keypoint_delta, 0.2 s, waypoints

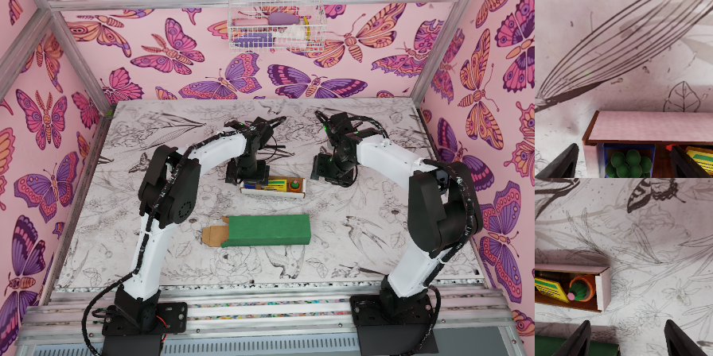R 161 790 510, -21 95 23, 97 24 -11, 60. L -58 853 533, 1 100 6, 100 -1 -9, 78. Camera 877, 0 84 54, 100 0 0

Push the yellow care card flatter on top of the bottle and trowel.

R501501500503500499494499500 L500500499496499502505500502
